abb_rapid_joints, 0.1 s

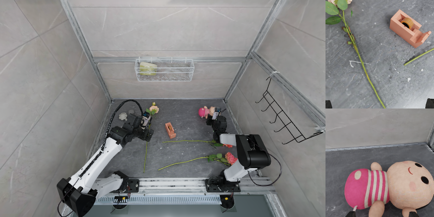R joints 1 95 35 42 8 2, 445 -324 131, 94 -13 -30, -14 -99 1, 52. L joints -28 63 63 -52 0 1, 261 167 227, 55 -30 -78, -49 -87 0, 95. Camera -126 62 889, 65 0 -76, 0 -100 0
T_ROB_R: MoveAbsJ [0.7,94.6,35.3,41.7,8.0,1.7], vmax, fine, tool0;
T_ROB_R: g_MoveTo 51.6;
T_ROB_L: MoveAbsJ [-27.7,63.1,63.0,-52.0,0.0,1.2], vmax, fine, tool0;
T_ROB_L: g_MoveTo 94.6;

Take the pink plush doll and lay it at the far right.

T_ROB_R: MoveAbsJ [0.6,91.1,37.3,30.6,8.1,2.7], vmax, fine, tool0;
T_ROB_R: g_MoveTo 51.8;
T_ROB_L: MoveAbsJ [-27.3,63.9,62.9,-52.5,0.5,1.4], vmax, fine, tool0;
T_ROB_L: g_MoveTo 95.0;
